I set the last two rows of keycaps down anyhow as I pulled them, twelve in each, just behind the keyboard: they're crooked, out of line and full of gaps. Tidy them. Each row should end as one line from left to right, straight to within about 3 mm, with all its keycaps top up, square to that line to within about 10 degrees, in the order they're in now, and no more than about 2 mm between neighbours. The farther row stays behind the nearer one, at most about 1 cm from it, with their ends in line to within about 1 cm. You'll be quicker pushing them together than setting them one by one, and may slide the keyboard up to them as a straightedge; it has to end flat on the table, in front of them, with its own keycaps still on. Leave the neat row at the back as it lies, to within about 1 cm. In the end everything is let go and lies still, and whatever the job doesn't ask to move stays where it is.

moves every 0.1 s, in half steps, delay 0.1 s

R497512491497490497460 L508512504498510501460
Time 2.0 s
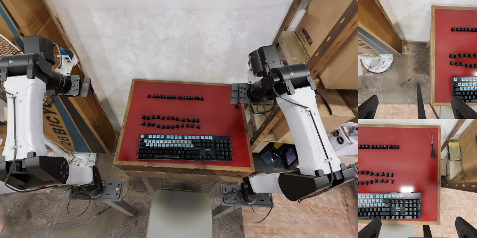C558 R561636358501589545600500498094 L411638364501588547600499499095

R492524484495482491460 L517524507497520503460
R488538472492470488460 L527540512495532504460
R484540465493462486460 L538548517495542504479
R480540462492454484460 L543550521497548503489
R479542463492452484472 L545552525499552504500
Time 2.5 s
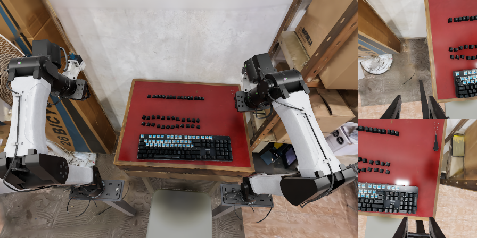C558 R560644354502592539599493511019 L414644364505591542599501486036

R479544465492450484489 L547552526499554504500
R479546463492450482500 L547550526499554504500
R479544463492450482500 L547550526499554503500
R479544465492450482500 L546550522499554503500
R483544464492452482500 L545552520499554503500
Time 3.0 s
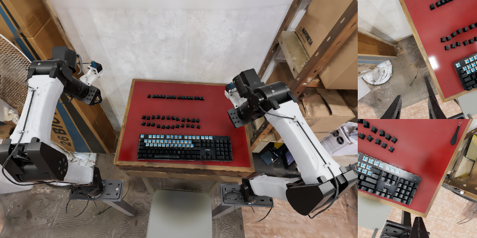C558 R556655346502595530590485541000 L421655368514593535590503456036

R485546463492452482500 L547552520499554503500
R485546463492452482500 L547554520499554503500
R486548465492452482500 L547556520496554501500
R486550467492452482500 L548558517496552501500
R488552466492454482500 L548560515496552501500
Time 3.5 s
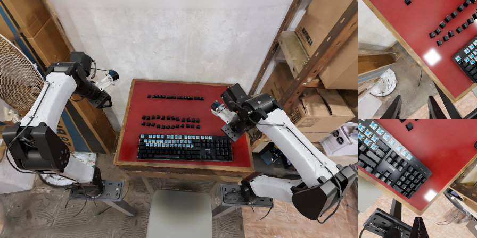C558 R552666338504597522572482567000 L428666371521594526571503430036

R487552464492454482500 L549562513496554501500
R487552464492454482500 L547562513496554501500
R488556466492454482500 L547566513496554501500
R489560468491454480500 L548570511494552500500
R489564468489454481500 L548574511494552500500
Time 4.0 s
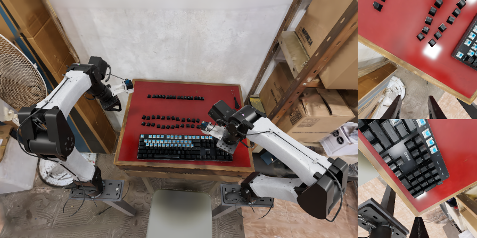C558 R548678330510598516546481587000 L435678375524596515546502411036

R487570469489454481500 L548576509494552500500
R488576472489456481500 L547580507494550500500
R489580474490458482500 L544584506494548500500
R492560482493468487500 L534568501494538500500
R492554490495474491500 L529564498496530499500
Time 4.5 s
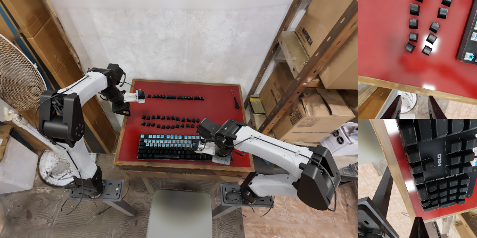C558 R546694324517598512519485597000 L443693378524597504518500402036

R492548496498480494500 L522556497495524498500
R494550496497482492500 L520554495495520498500
R497544492497484492500 L517552494493516498500
R496534495498486494500 L518544490493514498500
R499520498499490496500 L515530488495510498500
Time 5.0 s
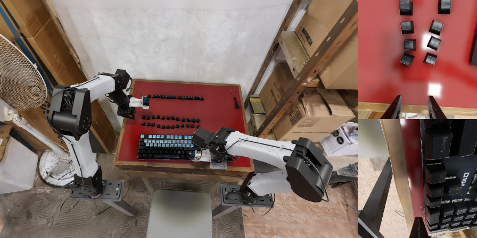C558 R544704322519597512507487599000 L446703380524597501505500400035

R501516497499494496500 L512526485495508498500
R505516496498494494500 L507526485493506498500
R509520495495496493500 L507528485493504498500
R509522495495496493500 L507530485491504499500
R509520495496496495500 L509532482491504499500
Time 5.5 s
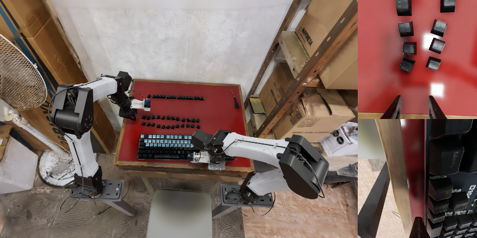C558 R543707323518597512505486599000 L447707380524597501502501400035

R509518495496496495500 L509530484491504499500
R509512495496496495500 L507524483493504498500
R509508495496496495500 L507518483493504498500
R510504492496496495500 L504514482493502498500
R512504492495498493500 L505510483491502499500
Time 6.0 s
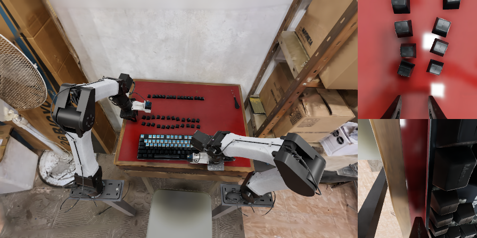C558 R542710323518598513504486599000 L448709381524597501502501400035

R513504489495498493500 L504510482491502499500
R514502491495498493500 L506510481491502499500
R512502492496498495500 L504508482491502499500
R510500492496498495500 L505508483493502498500
R510500492 L501504485493502498500
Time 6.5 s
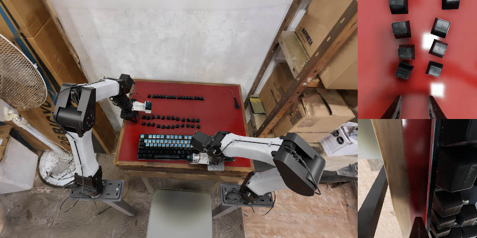C558 R543710323519597512503487599000 L448710380524597500501500400035

R509500495 L500502489
R505500496 L501500496
hold
hold
hold
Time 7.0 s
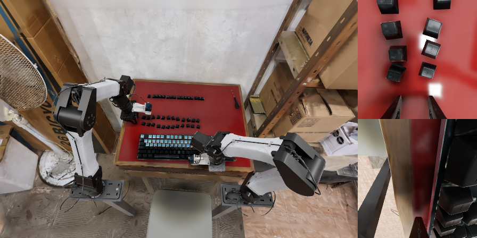C558 R544710322520597511502488599000 L448711378524597497500497400035

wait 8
L510498503503500501500
L520500502
L528500501505498502500
L533500503505498502500
L522500507505496502500
L516500509508494504500
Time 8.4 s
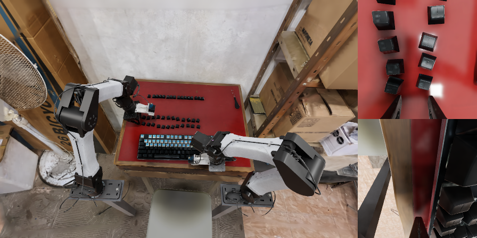C558 R544710322520597511502488599000 L452711377524597496498497400035

L515500512508494504500
L517500511508496504500
L518500509508496504500
L517500511508496504500
L517500511508494504500
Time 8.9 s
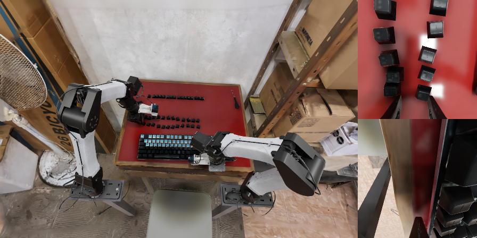C558 R544710322520597511502488599000 L456711377524597498498498400035

L512500511508494504500
L507500513507494502500
L500500513505496502500
L498500511505496502500
L498500511505496502500
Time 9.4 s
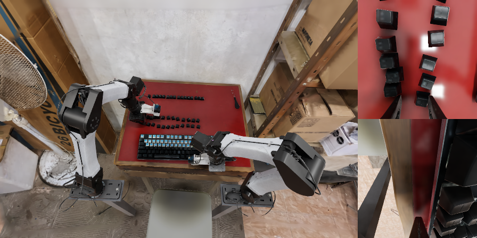C558 R544710322520597511502488599000 L458711377524597499499499400035

L497500510505496502500
L499500509505496502500
L498500507
hold
hold
hold
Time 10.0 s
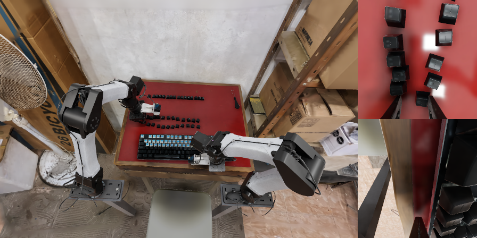C558 R544710322520597511502488599000 L458711379523597502501501400035

hold
L501500496
L501500496
L501500496
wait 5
L499496496498500501500
L495496493496500499500
L496496489494500500493
L497498484491500499493
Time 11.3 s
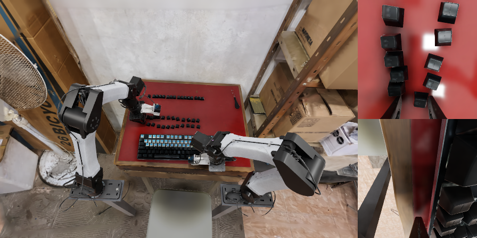C558 R544710322520597511502488599000 L458711378523597501500501400034

L497496484491500499481
L497498486494500500484
L497498486494500500492
L499498490
L499498490
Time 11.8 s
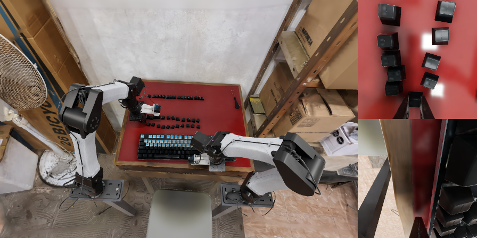C558 R544710322520597511502488599000 L457711378522597500500500400016

L499496490
L500496481490500497500
L500496475486500496500
L501496478488500496500
L505496485492500496500
L512496492
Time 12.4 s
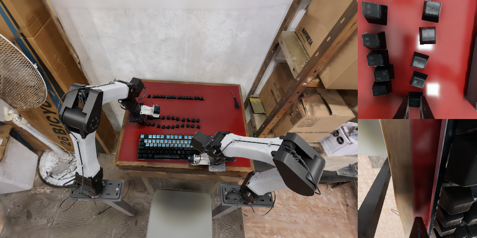C558 R544710322520597511502488599000 L457711374523597494500494400016

L513496495
L518496496
L521498499
L522498501502500499500
L518498502
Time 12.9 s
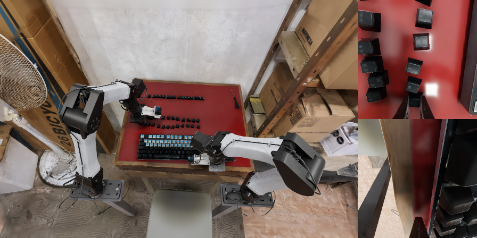C558 R544710322520597511502488599000 L459711372523597493500493400016

L513498506
L505498509
L503498509
L503498509
L503498509
L503498509
L503498509
L503498509
L503498509
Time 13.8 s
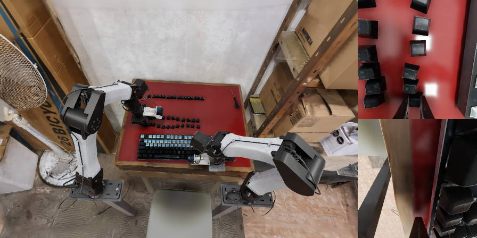C558 R544710322520597511502488599000 L461711372523597493500492400016

L503498508
L502498506
hold
hold
hold
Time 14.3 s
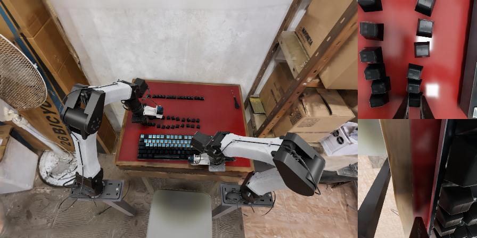C558 R544710322520597511502488599000 L461711373523597494500494400016

L500502500500500500515
L500502500500500500515
L500502500500500500509
hold
hold
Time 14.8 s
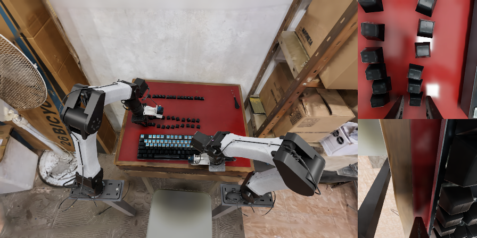C558 R544710322520597511502488599000 L461711373523597494500494400030

hold
L487500498497500499500
L476500498
L467494497495500498500
L458488496493500498500
L463454490494502500500
L472420486496504501500
L494410464504504505500
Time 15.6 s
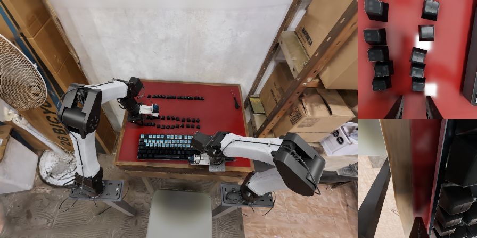C558 R544710322520597511502488599000 L456709374523597493502492400030

L506416439507502508500
L507442423503500514500
L516476407500500517500
L516500407498496520500
L516510406500494519500
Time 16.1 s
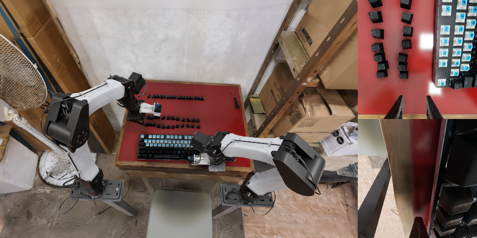C558 R544710322520597511502488599000 L460695364520598499499499400030

L511504439505492513500
L513500447508492512470
L516502443511492513470
L522504429512492517489
L514502444509492514500
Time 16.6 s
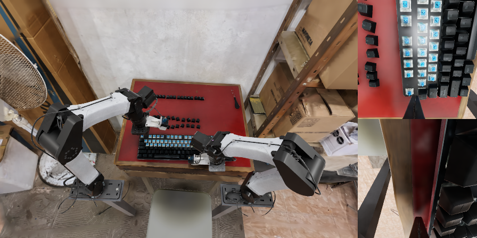C558 R544710322520597511502488599000 L466696349512599500498501400000

L512502449511490513500
L512504445511488513500
L520506430512490515500
L513502447510492511500
L509506452511488513500
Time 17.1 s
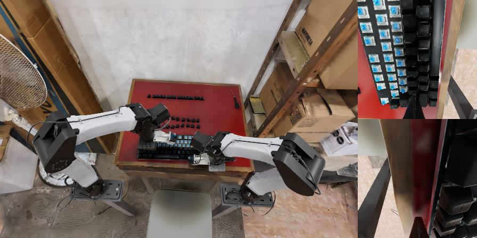C558 R544710322520597511502488599000 L473695335506600506496506400000

L509512446512486515500
L515514433512490517500
L504514450509490514500
L491534475507488514500
L483550495507486513500
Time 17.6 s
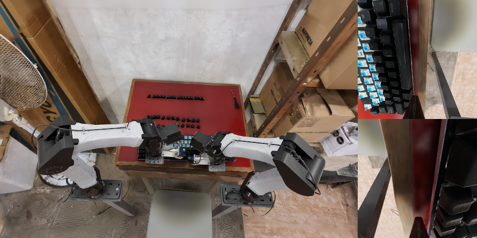C558 R544710322520597511502488599000 L479696323503599511497511401000

L485560495507490513500
L494554496507496508500
L502540499508498506500
L500534506508498504500
L496530508506498504500
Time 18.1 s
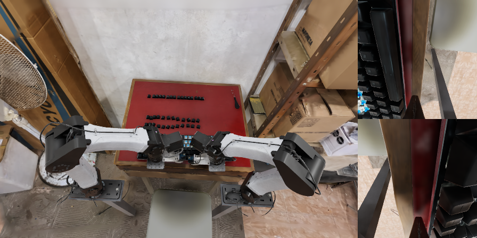C558 R544710322520597511502488599000 L479704321497599512500512401000

L490530508504498505500
L488530508504498505500
L488530508504498505500
L488530508504498505500
L490524508504500505500
